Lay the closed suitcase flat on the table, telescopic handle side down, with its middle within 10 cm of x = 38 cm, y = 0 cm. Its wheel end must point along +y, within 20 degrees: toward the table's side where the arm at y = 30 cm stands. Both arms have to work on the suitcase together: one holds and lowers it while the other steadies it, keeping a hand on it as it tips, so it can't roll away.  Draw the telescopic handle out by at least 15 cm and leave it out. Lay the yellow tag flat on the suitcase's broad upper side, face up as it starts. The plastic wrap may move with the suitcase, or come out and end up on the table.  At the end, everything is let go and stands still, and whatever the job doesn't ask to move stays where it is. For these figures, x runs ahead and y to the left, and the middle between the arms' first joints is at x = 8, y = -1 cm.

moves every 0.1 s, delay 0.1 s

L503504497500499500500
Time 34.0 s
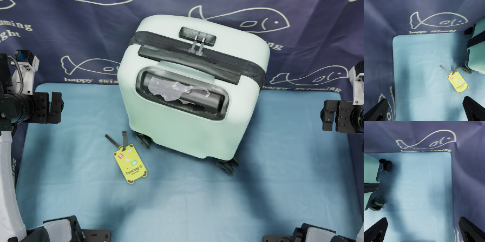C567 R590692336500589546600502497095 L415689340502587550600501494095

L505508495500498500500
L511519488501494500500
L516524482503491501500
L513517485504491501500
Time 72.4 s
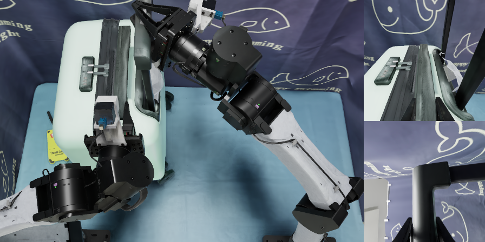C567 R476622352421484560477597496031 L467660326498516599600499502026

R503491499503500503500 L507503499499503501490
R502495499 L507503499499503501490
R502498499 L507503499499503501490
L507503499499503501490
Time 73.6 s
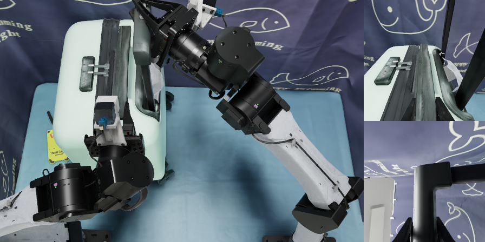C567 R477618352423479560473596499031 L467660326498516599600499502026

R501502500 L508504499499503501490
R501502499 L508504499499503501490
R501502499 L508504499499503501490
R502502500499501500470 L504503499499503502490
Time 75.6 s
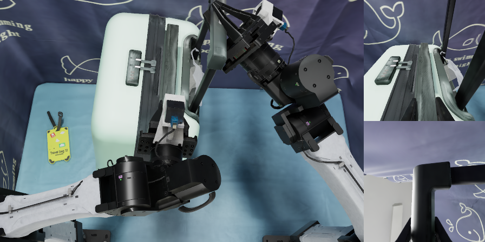C567 R509619351429464561457590503027 L491658326500517598599517497026

R527515506494500497490 L512504500501498519490
R530519507494502495490 L513506501501498520490
R532524509494503494490 L514508501501499521490
R526524511493503495490 L509508502501498520490
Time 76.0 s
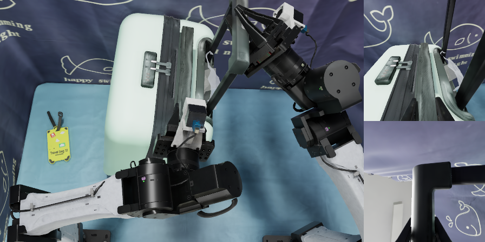C567 R519620349428464560457590503026 L499658324500517599598521496026

R527528513493504493490 L510511503501498521490
R528532516493504492490 L510513505501497523490
R533539518492505491504 L514516506502497525490
R536544519491505490500 L515519506502496526490
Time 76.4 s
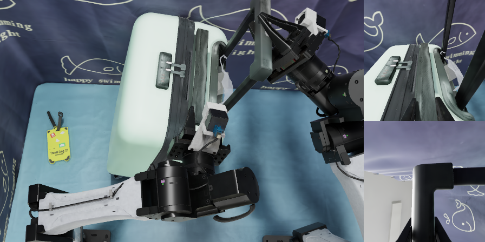C567 R529622346427466560460592504025 L506659323501516599596527494026

R530549521490505489507 L509523508502496526490
R525553525489505489500 L505525510502495527490
R520556528488505489514 L499524510501496527490
R518557528488504490500 L498520507500497525490
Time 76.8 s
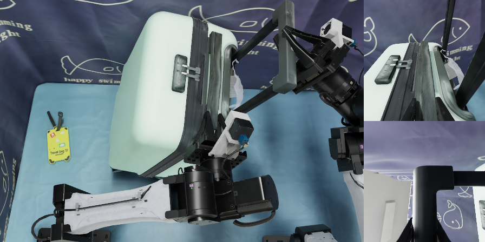C567 R540628345427470561468594508027 L513664323498513599592539497026

R515557525488504490496 L499520506500499523490
R513556521489503490488 L500517504500500519490
R511553518490503491494 L500516502499501517490
R509552515490502491500 L501514501498502516490
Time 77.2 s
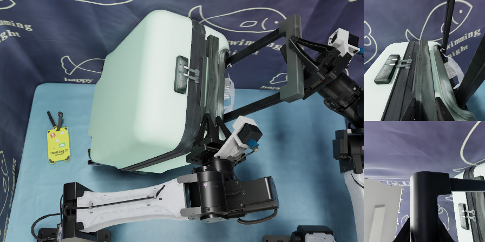C567 R546639348427479565477597506030 L512671325493510599583556501026

R507555514490501491500 L500515501497502516490
R506557514490500491500 L499516500496502516490
R507561514490500491508 L500519500495503517490
R508565514489500491500 L500521500495503517490
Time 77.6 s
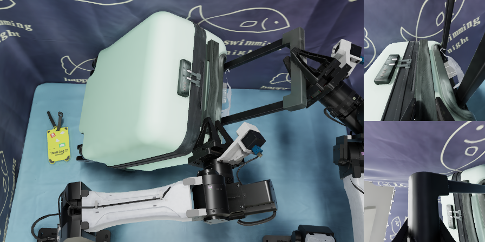C567 R549649348428484567486599508032 L513677325491508599575566501026

R508569514489501491500 L501524500494503518490
R507569513489501491500 L501523499493503517490
R504554512488500495500 L501514499493503512490
R508556513488500495500 L505515499494504512490
